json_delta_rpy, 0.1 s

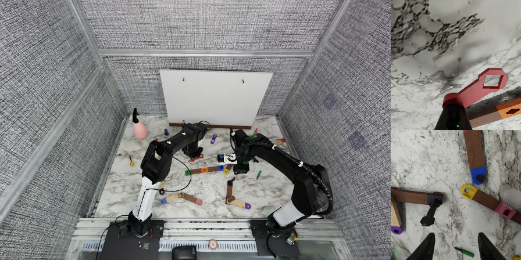R 257 -152 113, 2 13 -99, 100 -9 1, 52. L 356 73 50, -1 2 -100, -42 -91 -1, 12. Camera -124 59 886, 64 0 -77, 0 -100 0

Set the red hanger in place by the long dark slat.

{"left": {"position": {"x": 2.1, "y": 3.7, "z": -0.9}, "rotation": {"roll": 0.0, "pitch": -0.2, "yaw": 4.0}, "grip": 0.00}}
